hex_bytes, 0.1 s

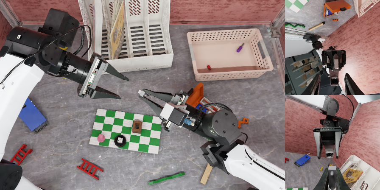R 4 532 245, -89 -24 40, 46 -45 76, 12. L -59 524 264, 85 50 -17, 43 -47 77, 43. Camera 847, -1 91 42, 100 1 0

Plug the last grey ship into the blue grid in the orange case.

8048027FF800800800FFF800800800800800800869
